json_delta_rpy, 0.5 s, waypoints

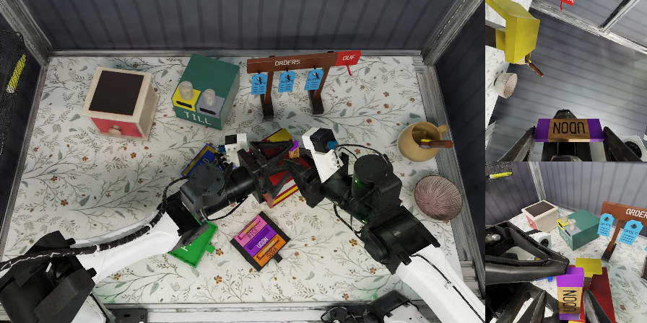R 296 -112 257, 69 63 -36, 65 -75 -8, 33. L 297 -96 259, 48 -88 0, 30 16 94, 63. Camera 1 2 928, 40 -1 -92, -1 -100 1

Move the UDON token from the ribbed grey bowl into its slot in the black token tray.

{"right": {"position": {"x": -18.2, "y": -35.3, "z": 12.4}, "rotation": {"roll": -4.5, "pitch": 0.5, "yaw": -0.5}, "grip": 0.37}, "left": {"position": {"x": -0.2, "y": 0.2, "z": -0.1}, "grip": 0.58}}
